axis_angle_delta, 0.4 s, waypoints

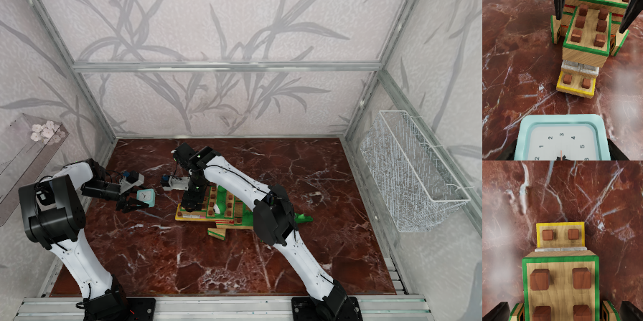R 328 120 119, 3 33 -94, 100 -7 0, 84. L 336 284 113, 12 -82 -56, -98 -18 6, 60. Camera -130 -57 876, 64 0 -77, 0 -100 -1

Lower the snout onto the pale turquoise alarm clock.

right position: 0.0 0.1 -0.1; rotation: 0.39 0.31 0.87 0.3; gripper: 8.3
left position: -0.1 -0.1 0.1; rotation: -0.80 0.57 0.18 0.6; gripper: 1.9
